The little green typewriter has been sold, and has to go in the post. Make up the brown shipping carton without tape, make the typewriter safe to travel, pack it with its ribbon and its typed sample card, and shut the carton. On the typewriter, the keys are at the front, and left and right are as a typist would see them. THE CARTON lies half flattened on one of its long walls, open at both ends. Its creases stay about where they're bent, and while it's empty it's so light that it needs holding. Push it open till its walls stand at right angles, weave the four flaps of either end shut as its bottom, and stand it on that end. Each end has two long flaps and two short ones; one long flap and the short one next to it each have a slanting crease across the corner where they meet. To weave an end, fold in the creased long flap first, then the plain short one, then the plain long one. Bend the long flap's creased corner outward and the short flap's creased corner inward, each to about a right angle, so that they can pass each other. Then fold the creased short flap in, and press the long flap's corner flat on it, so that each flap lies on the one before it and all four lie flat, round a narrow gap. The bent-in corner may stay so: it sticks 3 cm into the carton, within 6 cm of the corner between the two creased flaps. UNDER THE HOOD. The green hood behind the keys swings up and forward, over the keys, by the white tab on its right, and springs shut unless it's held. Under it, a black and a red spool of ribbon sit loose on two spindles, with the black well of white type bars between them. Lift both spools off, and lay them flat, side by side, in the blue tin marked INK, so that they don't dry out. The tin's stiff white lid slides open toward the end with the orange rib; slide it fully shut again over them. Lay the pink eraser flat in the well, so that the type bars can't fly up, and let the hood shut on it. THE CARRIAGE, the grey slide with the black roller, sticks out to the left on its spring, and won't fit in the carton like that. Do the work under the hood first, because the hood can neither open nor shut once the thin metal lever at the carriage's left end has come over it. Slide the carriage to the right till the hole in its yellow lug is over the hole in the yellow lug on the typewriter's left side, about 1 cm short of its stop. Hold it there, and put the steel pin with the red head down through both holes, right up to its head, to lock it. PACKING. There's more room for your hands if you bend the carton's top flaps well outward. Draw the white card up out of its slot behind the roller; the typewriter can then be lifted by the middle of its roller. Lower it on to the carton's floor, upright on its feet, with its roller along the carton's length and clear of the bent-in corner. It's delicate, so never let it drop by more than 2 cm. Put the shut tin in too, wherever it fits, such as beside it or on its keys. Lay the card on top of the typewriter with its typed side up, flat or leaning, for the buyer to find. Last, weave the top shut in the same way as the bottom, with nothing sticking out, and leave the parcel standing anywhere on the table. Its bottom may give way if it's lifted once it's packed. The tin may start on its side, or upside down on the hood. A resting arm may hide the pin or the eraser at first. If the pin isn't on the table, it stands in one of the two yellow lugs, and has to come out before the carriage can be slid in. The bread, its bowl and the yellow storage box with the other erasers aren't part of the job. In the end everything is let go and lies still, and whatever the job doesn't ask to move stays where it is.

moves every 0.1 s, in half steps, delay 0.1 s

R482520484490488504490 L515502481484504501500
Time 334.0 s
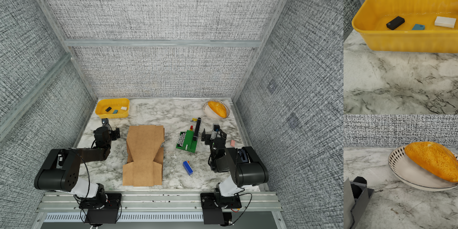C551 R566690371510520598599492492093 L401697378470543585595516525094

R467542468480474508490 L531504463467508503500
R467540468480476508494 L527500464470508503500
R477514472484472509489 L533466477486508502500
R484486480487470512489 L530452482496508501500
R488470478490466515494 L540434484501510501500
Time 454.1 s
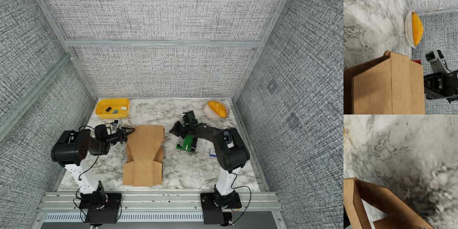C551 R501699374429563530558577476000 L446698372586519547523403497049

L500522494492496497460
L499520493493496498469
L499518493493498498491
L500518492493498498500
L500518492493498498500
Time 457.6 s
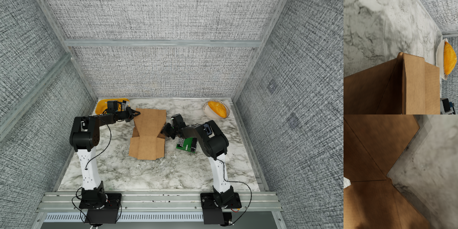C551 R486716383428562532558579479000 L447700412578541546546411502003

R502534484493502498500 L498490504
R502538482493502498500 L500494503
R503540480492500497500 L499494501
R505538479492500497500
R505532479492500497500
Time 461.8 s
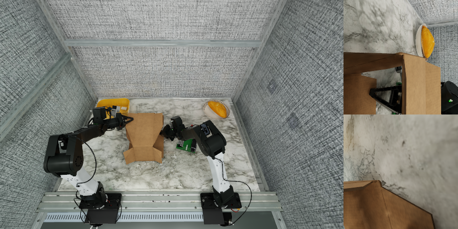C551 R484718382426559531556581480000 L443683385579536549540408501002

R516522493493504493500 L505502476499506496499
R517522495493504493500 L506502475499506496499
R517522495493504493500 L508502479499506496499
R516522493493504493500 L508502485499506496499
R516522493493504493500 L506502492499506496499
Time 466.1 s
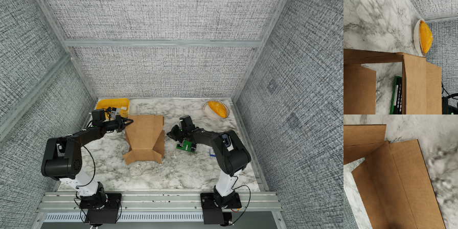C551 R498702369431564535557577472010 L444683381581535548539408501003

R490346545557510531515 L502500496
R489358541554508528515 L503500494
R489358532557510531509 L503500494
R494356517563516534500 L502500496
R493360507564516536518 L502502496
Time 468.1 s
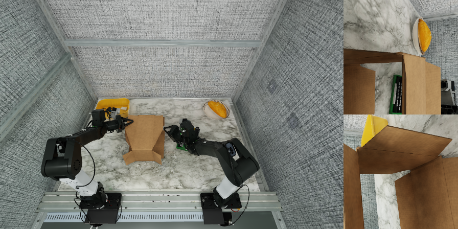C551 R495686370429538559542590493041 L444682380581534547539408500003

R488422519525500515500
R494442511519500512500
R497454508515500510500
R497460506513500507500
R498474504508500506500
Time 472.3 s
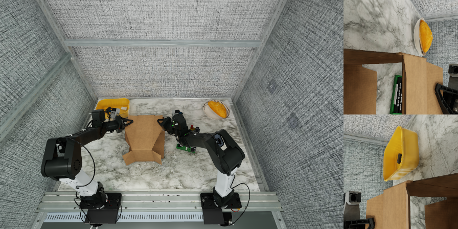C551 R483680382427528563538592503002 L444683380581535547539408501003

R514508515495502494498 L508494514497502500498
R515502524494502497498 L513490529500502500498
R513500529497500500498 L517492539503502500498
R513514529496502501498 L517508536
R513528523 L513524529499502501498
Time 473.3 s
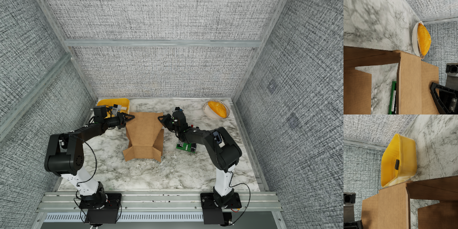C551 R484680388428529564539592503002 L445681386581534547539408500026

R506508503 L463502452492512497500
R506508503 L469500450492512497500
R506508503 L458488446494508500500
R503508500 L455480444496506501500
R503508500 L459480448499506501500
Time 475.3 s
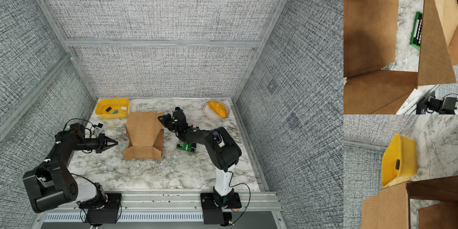C551 R484681388428528563539592503002 L431679338580553528554416507000

R500506497 L526524443482510498500
R501506499 L527522450483510497500
R501506499 L525522454483508497500
R500506497 L521520458483506497500
R501506499 L519520462483506497500
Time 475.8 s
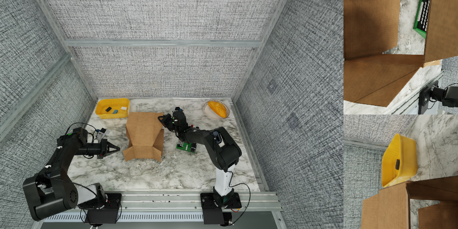C551 R484681388428528563539592503002 L435681332580555523555417506000

R501506499 L518520464483504497500
R500506497 L518520464483504497500
R501506499 L518518464483504497500
R501506499 L514516471485502495500
R501506499 L511514476485502495500
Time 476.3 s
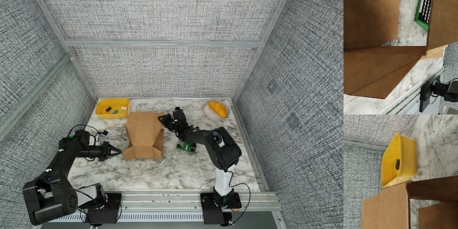C551 R484681388428528563539592503002 L437682329581555520555417506000

R501504499 L508514479485500495500
L506512480485500495500
L506512480485500495500
L508512482485500495500
L506510483486500497500
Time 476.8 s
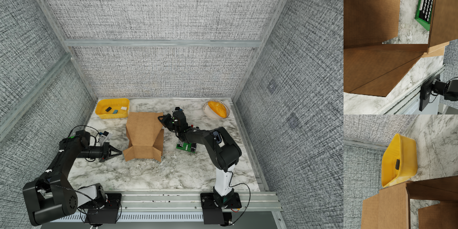C551 R484681388428528563539592503002 L437683328581555519555417508000

L505506487489500497500
L503504492493500498500
L502504496
hold
hold
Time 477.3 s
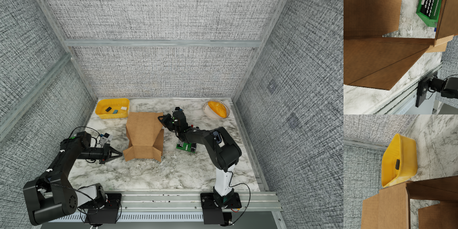C551 R484681388428528563539592503002 L438684326582555517554416511000

hold
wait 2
L493492504499500499500
L484484507496500498500
L489486524501498499500
L495488541511494500500
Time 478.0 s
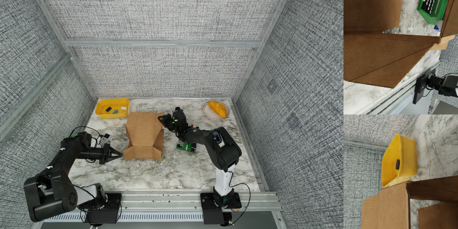C551 R484681388428528563539592503002 L437684327583554514552416515000

L513498537513494502500
L524506535511494500500
L520506530511498498500
L507502534513500499500
L490500548513500499500
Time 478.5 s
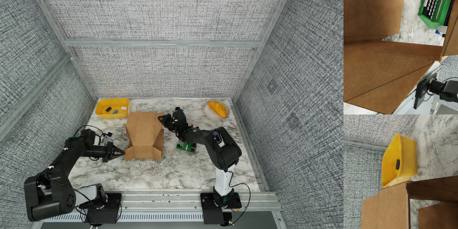C551 R484681388428528563539592503002 L440686330582555516554417514000

L483500555511500498500
L484498565513500499500
L488496569518500499500
L495506562516500499500
L503516555513500499500
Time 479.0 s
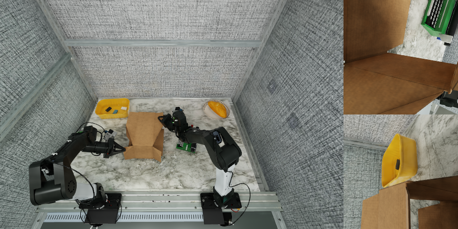C551 R484681388428528563539592503002 L439690338582555514553417516000

L509518547511498498500
L513516540511498498500
L513512526509500497500
L514512512
L511510503
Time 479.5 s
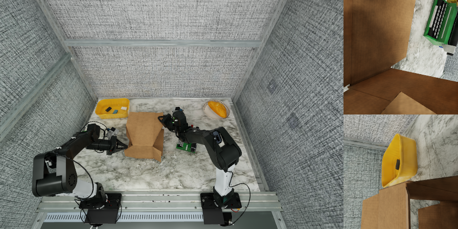C551 R484681388428528563539592503002 L440693343582555516554417513000

L510506499
L497490491496504496500
L488472484493504496500
L479454489493502496500
L473438501
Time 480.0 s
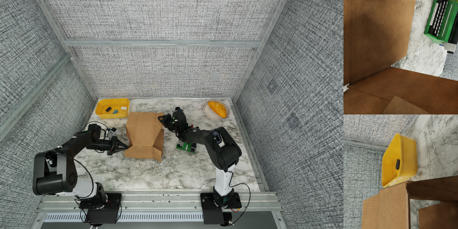C551 R484681388428528563539592503002 L440692341582555513553417516000

L474432511
L478430512
L481432509
L481432507
L492446518507498499500
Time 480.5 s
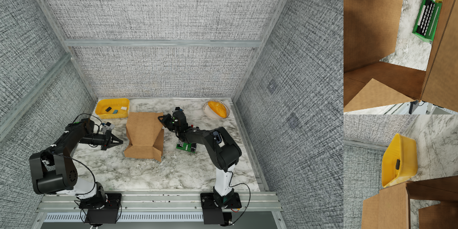C551 R484681388428528563539592503002 L435680344583555514553416516000

L503462530514496500500
L519482529513496499500
L527490532514498500500
L535490528511498500500
L537492525507496499500
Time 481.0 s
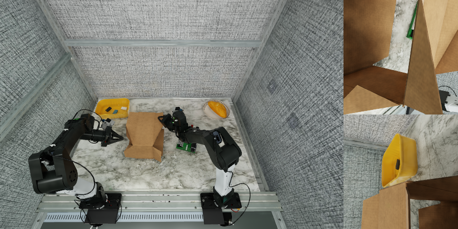C551 R484681388428528563539592503002 L438678347582555515553417515000

L536488529508494500500
L533484532511494500500
L532488533511496500500
L529494533511498500500
L523500525511500500500
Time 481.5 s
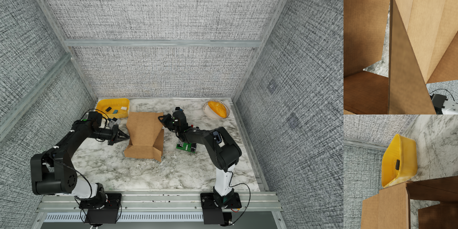C551 R484681388428528564539592503002 L446678350582556514553417517000

L518502519510502499500
L511500514507502499500
L508500512507502499500
L497490508
L486482505503502497500
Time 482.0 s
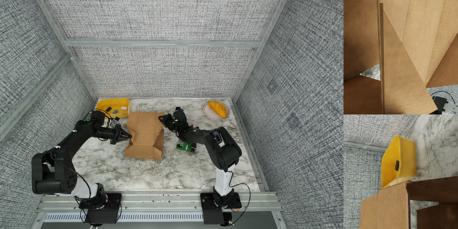C551 R485681388428528564539592503002 L447679350582555514553417516000

L474472522503496497500
L466460543504490499500
L466454563510486499500
L468452571514486500500
L471462574513486499500
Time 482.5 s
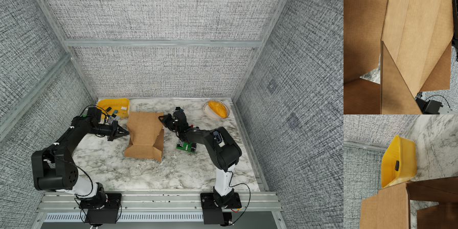C551 R485681388428528564539592503002 L443674356581556518553417519000

L470468576511484500500
L470476576511484500500
L472478573511484500500
L474480569513486502500
L479482553513490502500
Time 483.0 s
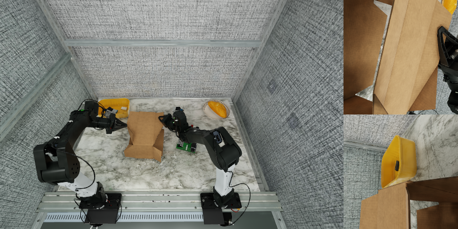C551 R485681388428528564539592503002 L439672367580555525550417523000

L479486547513492502500
L480488543513492502500
L480490546511492503500
L482488545511492503500
L480488543513494502500
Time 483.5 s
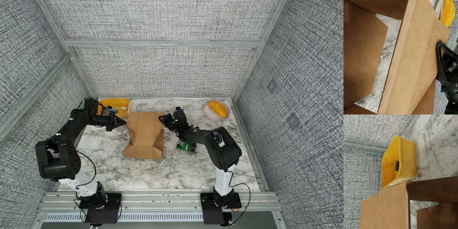C551 R485681388429528564539592503002 L438673371579555527550417526000

L480488543513494502500
L479488542513494502500
L483486538514494503500
L485484531514496503500
L486484526514496503500
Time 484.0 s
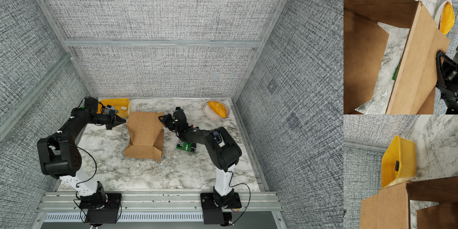C551 R485681388429528564539592503002 L436673374578555529549417527000

L488484525513496502500
L488484525513498502500
L488484522513498502500
L491486520511498503500
L494492514508500503500
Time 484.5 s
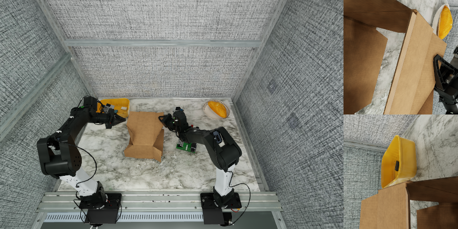C551 R485681388429528564539592503002 L435672376577555532549416524000

L498496507
L498498504
hold
hold
hold
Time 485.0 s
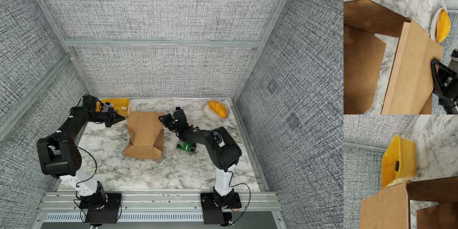C551 R485681388429528564539592503002 L435672377577555533550416523000

hold
hold
L499502496499502499500
L497506491499504496500
L504518499499502499500
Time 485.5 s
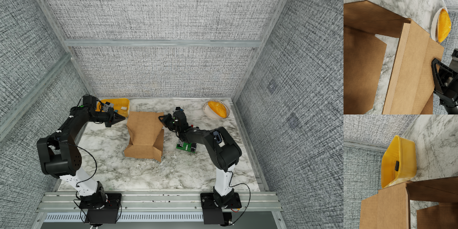C551 R485681388429528564539592503002 L434672378577555533551416521000

L514526506
L532526508501500499500
L542528507
R496488493503500503498 L538538494499500496500
R495478489506500503498 L523540489502502496500
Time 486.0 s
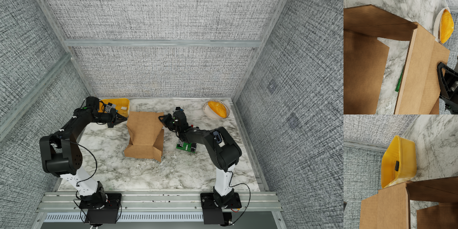C551 R485681388429528564539592503002 L438677379577555532551416520000

R495478483506500503498 L503544486
R494478479506500503498 L496542481
R492478477506500503498 L503540480
R491478476505498506498 L511540479
R491480473504498504498 L519540479
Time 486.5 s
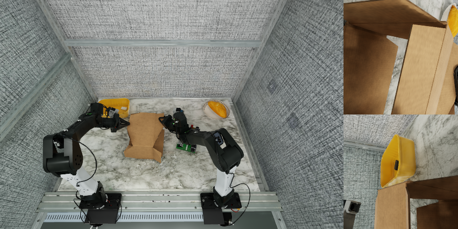C551 R485680385429529565539592502002 L439686376577555532551416520000

R491480470504498504498 L525538479503498500500
R491492479 L530534482501496499500
R492504488501498501498 L537530484499496499500
R493502496 L539518488
R492502497 L539514486
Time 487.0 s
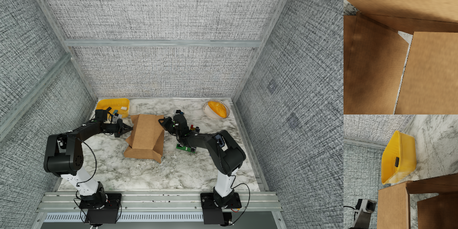C551 R485680382429528565539592502002 L443694374577554532550416521000

R492502497 L519508479494502497500
R493502496 L498506474490508495500
R493502496 L472496479487512495500
R492502497 L455488485487516495500
R492502497 L446482507490516493500
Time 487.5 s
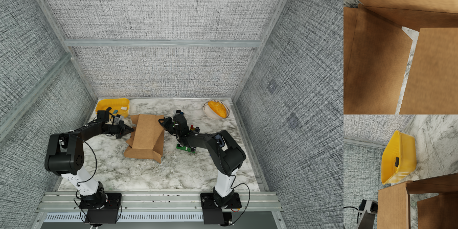C551 R485680382429528565539592502002 L441695374577556530552417521000

R494502497 L450478514492516491500
R494502497 L472484505492516491500
R496502498 L480486511492516491500
R496500498 L481486521490516490500
L479490542492516491500
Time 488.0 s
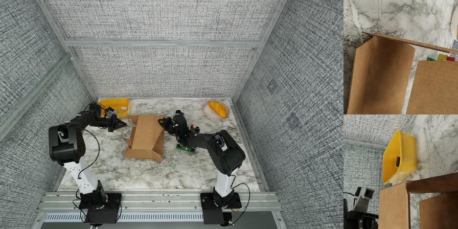C551 R485680382429528565538592502002 L430692383579556524554417517000

L480496546492514491500
L502504542489516491500
L521508540486518488500
L533512546492516488500
L538516549497512491500
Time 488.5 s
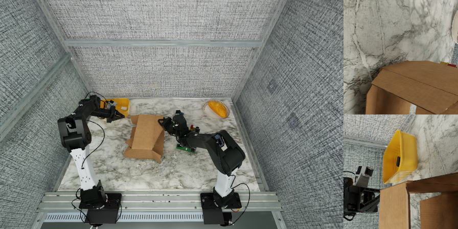C551 R484680382429528565538592502002 L425693400580557520556418511000

L537510525497508491500
L548500510497504491500
L557494502499500493500
L556496480497500491500
L554492458497504491500
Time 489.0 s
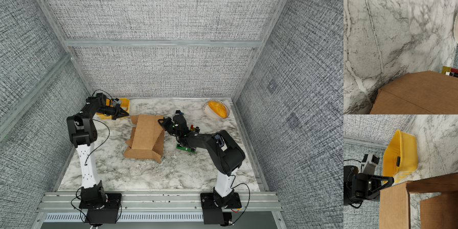C551 R484680382429528565538592503002 L432699404581556517556417509000

L541472447502502493500
L530456447504500493500
L530454450506498495500
L530462453503498494500
L535470453500500494500
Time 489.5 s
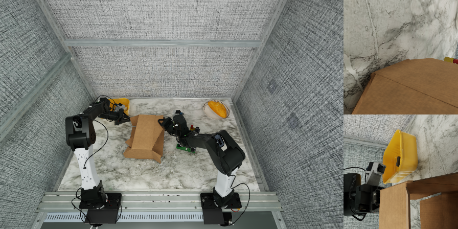C551 R484680382429528565538592503002 L437698394581556516555417510000

L542476455
L547476456
L549476462499498496500
L549474467
L549476470497498494500
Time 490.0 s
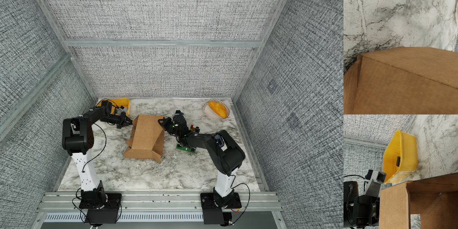C551 R484680382429528565538592503002 L442698387581556516556417510000

L546476473497502494500
L542476474497504494500
L515480478496504493500
L493482481493504493500
L478490480496502493500
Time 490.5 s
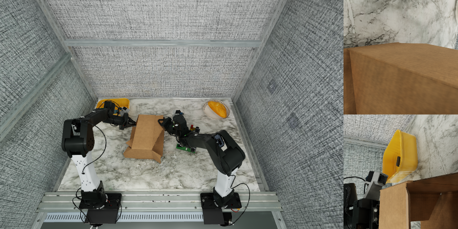C551 R484680382429528565538592503002 L446698386581557515556417510000

L469496479500502492500
L464514468504502493500
L469526455506504495500
L475540441502504493500
L478538439502504493500
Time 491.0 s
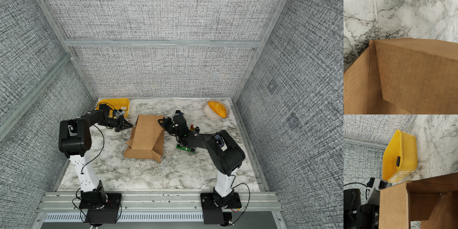C551 R484680382429528565538592503002 L438703381581557516556418510000

L478534444504504493500
L479530448506504495500
L480530453506504495500
L483528453506506495500
L487526457506506495500
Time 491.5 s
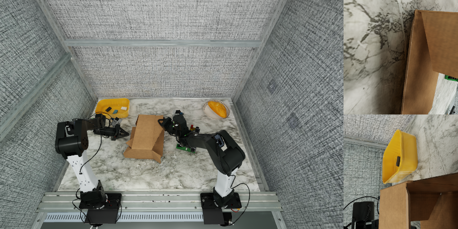C551 R484680382429528565538592503002 L431712373581557516556418509000

L491524459500504494500
L495522460496502493500
L498522463493500493500
L501520466493500493500
L501518469492498491500
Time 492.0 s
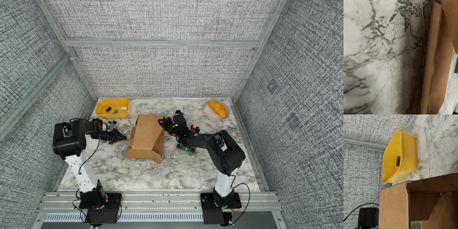C551 R484680382429528565538592503002 L428716368580557517557418506000

L502516470492498491500
L502516470490498493500
L504516469490498493500
L505512470490500493500
L506510475490500493500
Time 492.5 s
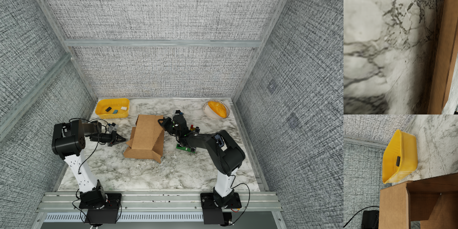C551 R484680382429528565538592503002 L426718366580557517556418508000

L509506478490500493500
L509504478490500493500
L511502479490500493500
L511502479490500493500
L511502479490500493500
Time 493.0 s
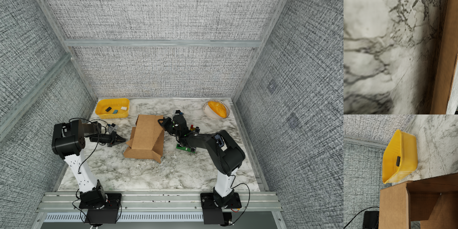C551 R484680382429528565538592503002 L426718366581557517556418508000

L509502483493500493500
L507498490496500496500
L504496496
L503496500
hold
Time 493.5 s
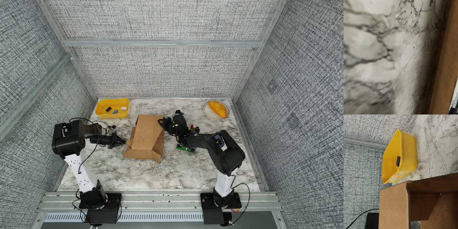C551 R484680382429528565538592503002 L427719363582555515554417511000

hold
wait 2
L504498499498508507500
L509498495495518515500
L507498502495526524500
L505502506496532531500
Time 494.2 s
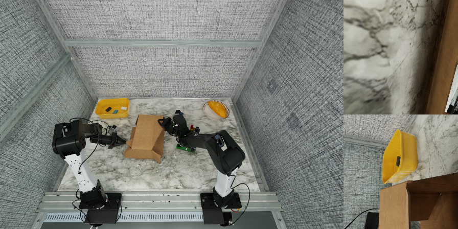C551 R484680382429528565538592503002 L428717363581557510557418509000

L503508509498530532500
L498512504496526531500
L508510509499516523500
L518506516504508516500
L531506512504504510500
